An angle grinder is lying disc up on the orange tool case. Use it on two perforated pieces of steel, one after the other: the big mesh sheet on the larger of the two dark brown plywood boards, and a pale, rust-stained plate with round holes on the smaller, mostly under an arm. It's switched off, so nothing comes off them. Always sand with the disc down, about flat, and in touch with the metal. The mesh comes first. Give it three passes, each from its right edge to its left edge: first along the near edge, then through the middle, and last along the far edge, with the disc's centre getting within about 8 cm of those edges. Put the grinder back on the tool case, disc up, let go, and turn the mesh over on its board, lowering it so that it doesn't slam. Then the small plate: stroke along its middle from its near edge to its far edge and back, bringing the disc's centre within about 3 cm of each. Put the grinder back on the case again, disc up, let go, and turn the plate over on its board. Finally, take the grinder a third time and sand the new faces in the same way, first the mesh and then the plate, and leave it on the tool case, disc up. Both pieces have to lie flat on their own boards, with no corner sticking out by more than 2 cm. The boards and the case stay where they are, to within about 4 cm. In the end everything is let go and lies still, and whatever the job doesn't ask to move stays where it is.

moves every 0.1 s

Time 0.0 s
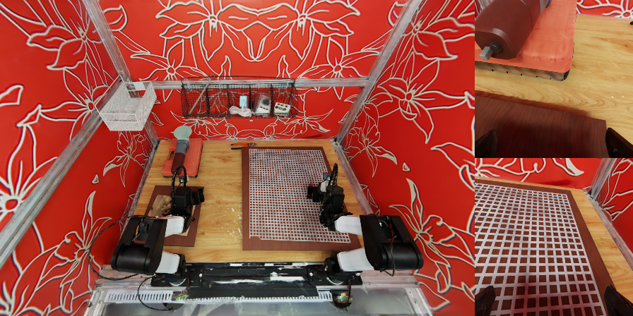C549 R604699380521540589598485484096 L442704380487548587599499515097

R490494500497497507494 L497489508498501500493
R481487500495494513494 L494478516495502500493
R468475501492489523500 L490458530492503500500
R457465503491486530500 L488445538490505500500
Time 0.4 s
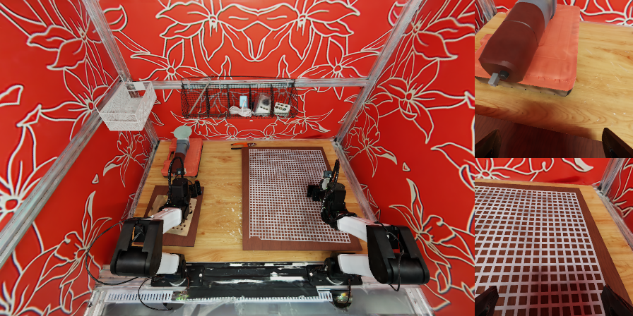C549 R601696380514544588599493488091 L440698385487551585599499516090

R450469500486484534500 L487447541485507500500
R447479494482482536500 L486459538479508500500
R445487490479481537500 L485483541472510500500
R445487488479481538500 L483499544468511499500
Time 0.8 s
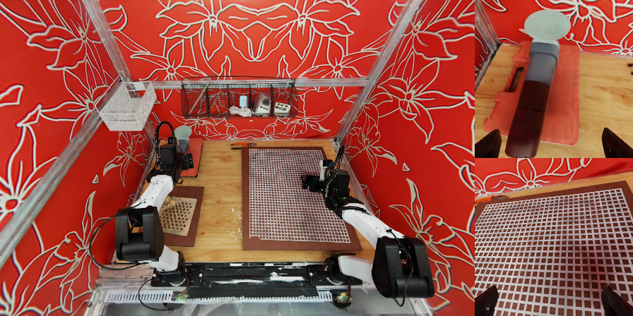C549 R586685382481553582596528503091 L432673408491558581599500511090

R444484490481482539500 L482515547467512499500
R444483491481482539500 L482523547468512499500
R444484492482481539500 L487527536471511498500
R444481492483481539500 L491527525474510498500
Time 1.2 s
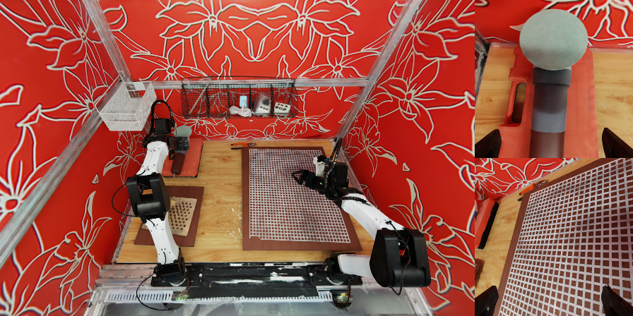C549 R571682381450554567578562509091 L424676429497576565600502503090

R445477493485481539500 L498522504480507498500
R445473494486481538500 L502516491486505499500
R446468497488481539500 L504512483490504499500
R447464499490482539500 L503506489494503499500
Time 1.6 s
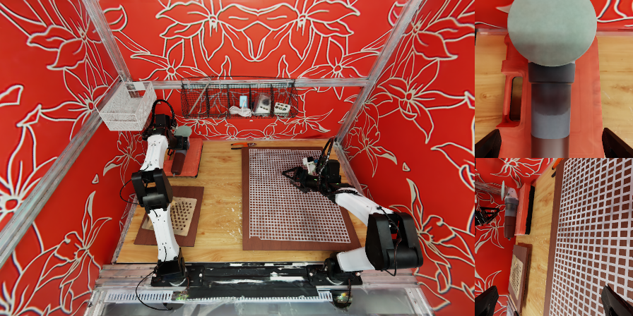C549 R556681379424542549550587504091 L424680430499583556600501499090

R448462499491482539500 L502502494497502499500
R449461498491482539500 L501501496
R455465496492483535500
R462469495493484531500
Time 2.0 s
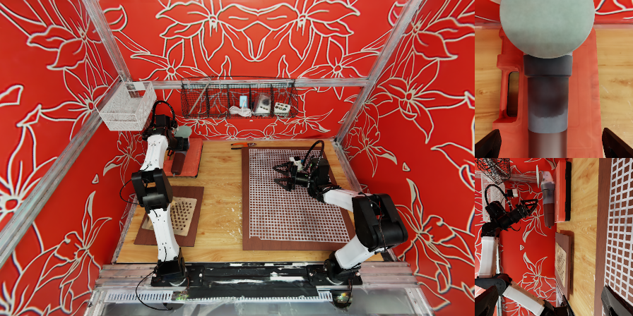C549 R543676381409520535519598496091 L425681428501585553600500498090

R477470495498489521500 L499498501
R488473495502493513500 L499497501
R496477495505496507500 L500498502
R498485496504497504500
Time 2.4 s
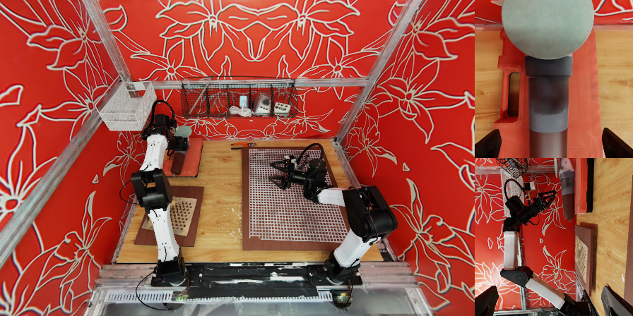C549 R537671380404505528503600493091 L424680428501584554600500498090

R498491496503498503500
R498494497502498502500
R498496498
R499499499
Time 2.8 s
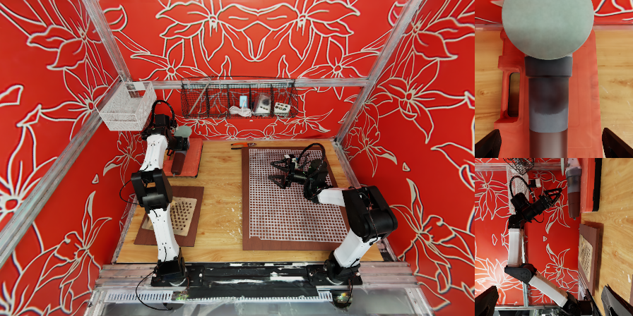C549 R537668380404502527501600495091 L424680428501584554600500498090

hold
hold
R499502500
R499502500
hold
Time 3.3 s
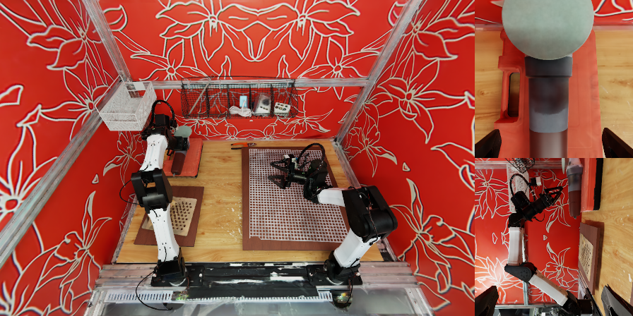C549 R537668379403502526500600496091 L424680428501584554600500498090

hold
R501501501
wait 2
L498511499505501500500
L497521498510502499500
L499530505509502499500
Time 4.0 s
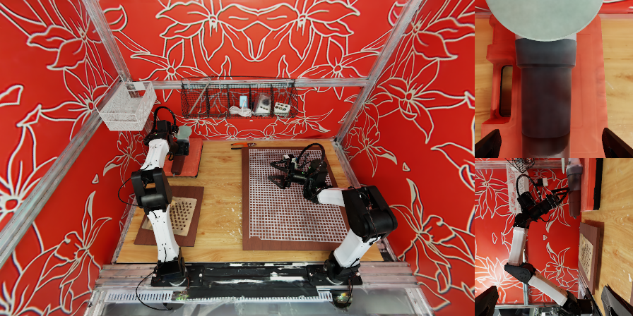C549 R536668379403502526500600496091 L425691426503586551600499497090

L498516520512502501500
L498497534515502502500
L500505531511502501500
L500516524505501501500
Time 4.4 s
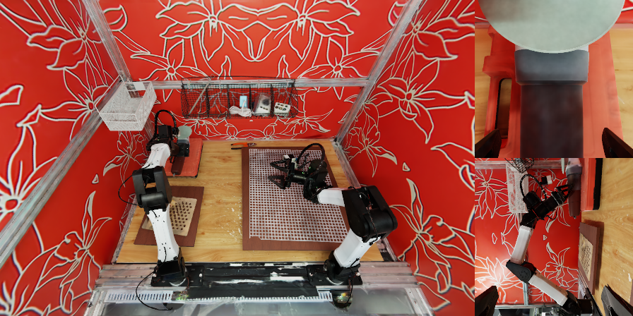C549 R536669379403502526501600495091 L423695433502581559600499497090

L501517519
L501506514503501500500
L502497510503501501500
L502494507503501500500
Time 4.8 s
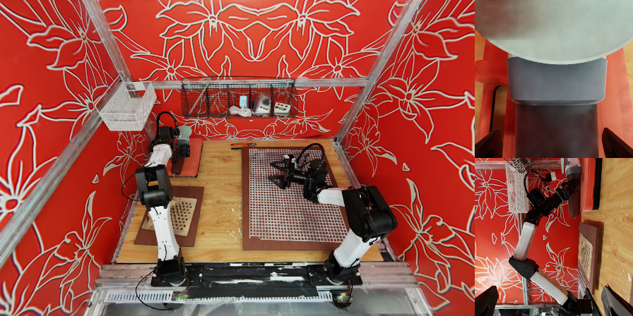C549 R536669379403502526501600495091 L423698436502580560600500497090

L503497504
L503500502
L503500502
L503500502
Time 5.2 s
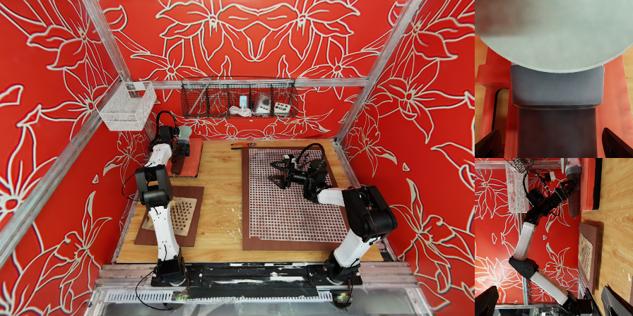C549 R536669379403502526501600495091 L423697437502579561600500497090

L503501501
L503501500
L502501500
hold
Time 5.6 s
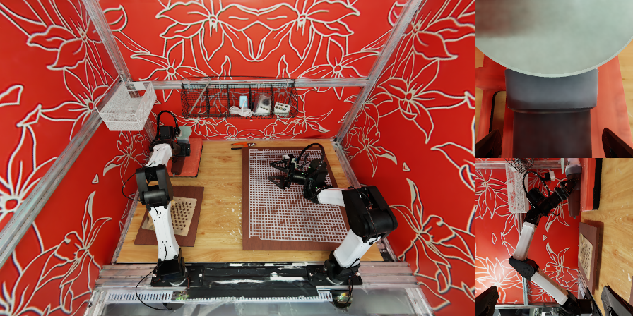C549 R536669379403502526501600495091 L423697437503579561600500496090

L499502499
L499502499
L499502499
L500502499
L500502499
L500502499
L499502499
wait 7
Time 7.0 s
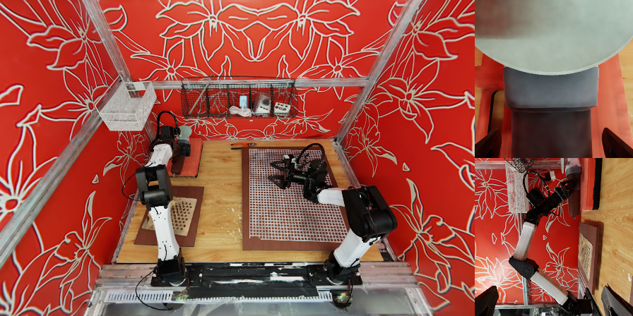C549 R536669379403502526501600495091 L424698437503579561600499496090

L501497501501500500460
L503494503502501500460
L503493503502501500460
L502493503502501500460
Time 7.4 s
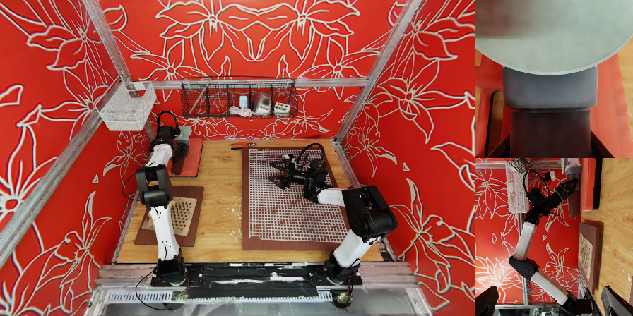C549 R536669379403502526501600495091 L424698437503579561600499496057

L502477511509501501460
L501461520516502501460
L501443528522502502490
L500425535529502503490
L500426535529502503490
L500426535528502503490
L500427534528502503490
L500427534528502503490
L500427534528502503490
L500427534528502503490
L500427534528502503490
L500428534527502502490
L500429533527502502490
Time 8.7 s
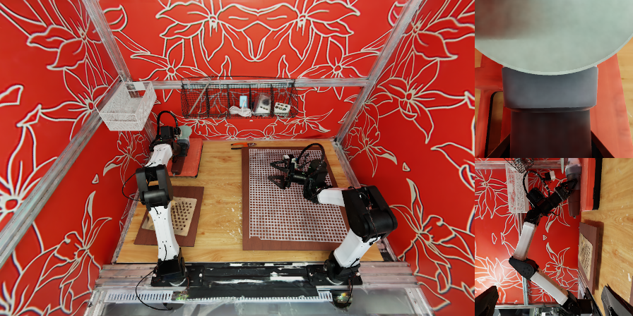C549 R536669379403502526501600495091 L424697437504579562600499495057

L500430533527502503490
L498432532526501503490
L496420531528500504490
L495426527526500504490
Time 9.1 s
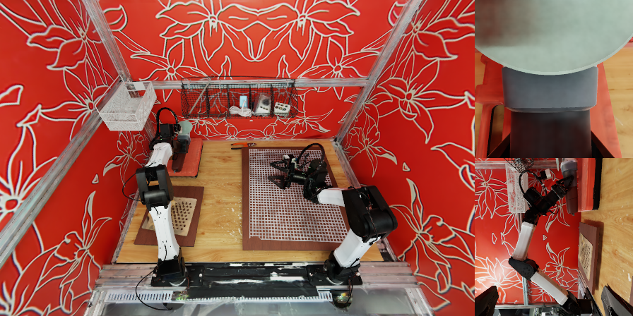C549 R536669379403502526501600495091 L425692441505574567600499494057

L495420522526500504490
L495424511521499503490
L495427503517499503490
L494446492508498502490
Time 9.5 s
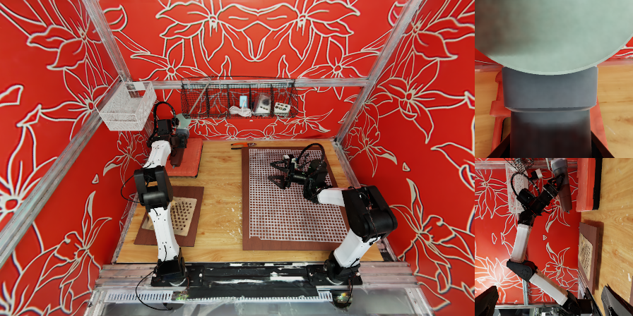C549 R536669379403502526501600495091 L425682443505568573600500493057

L494464483502498502490
L494480480498497501490
L494493481496497501490
L493501484495497502490
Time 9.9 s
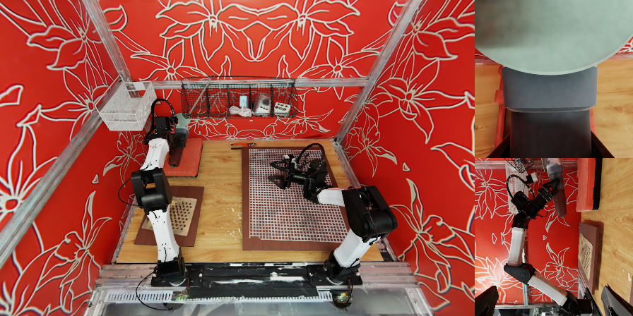C549 R536669379403502526501600495091 L426678437506572569600499493057

L492504486496497502490
L492503488497497502490
L491502490499497502490
L491501491499497503490
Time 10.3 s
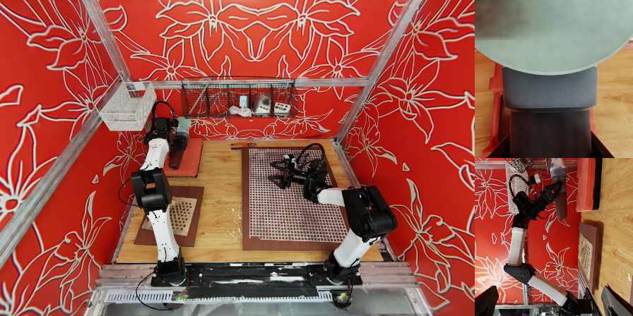C549 R536669379403502526501600495091 L427681434507577564600497493057

L491502491499497503490
L491501491499497503490
L491502491499497503490
L491501491499497503490
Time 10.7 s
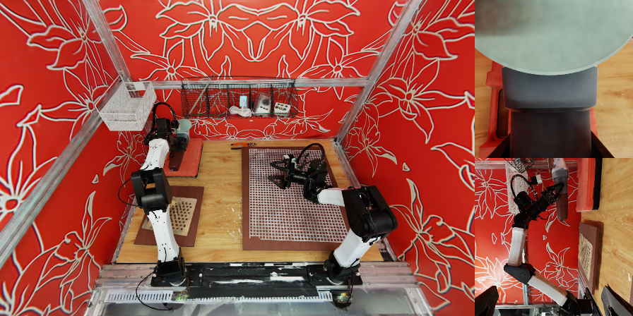C549 R536669379403502526501600495091 L427683433507578562600497493057

L491500492500497503490
L491499493500497503490
L491497494501497503490
L491496495502497503490
